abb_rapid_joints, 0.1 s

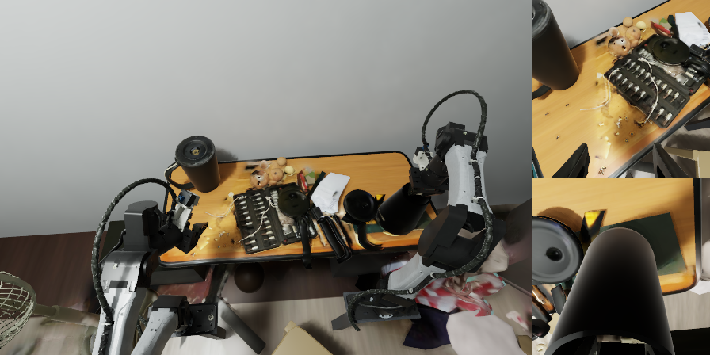R joints -26 97 92 -83 0 -16, 279 -434 181, 3 -1 -100, -18 -98 1, 36. L joints -6 42 51 -54 22 20, 212 215 238, 63 -43 -65, -57 -82 -1, 52. Camera -103 29 923, 54 -1 -84, -7 -100 -3
T_ROB_R: MoveAbsJ [-25.8,97.2,92.0,-82.9,0.1,-15.6], vmax, fine, tool0;
T_ROB_R: g_MoveTo 36.1;
T_ROB_L: MoveAbsJ [-5.6,41.7,51.5,-54.1,21.7,20.1], vmax, fine, tool0;
T_ROB_L: g_MoveTo 52.1;

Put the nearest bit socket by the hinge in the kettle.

T_ROB_R: MoveAbsJ [-25.7,95.7,91.8,-82.7,-0.6,-15.5], vmax, fine, tool0;
T_ROB_R: g_MoveTo 0.0;
T_ROB_L: g_MoveTo 52.3;
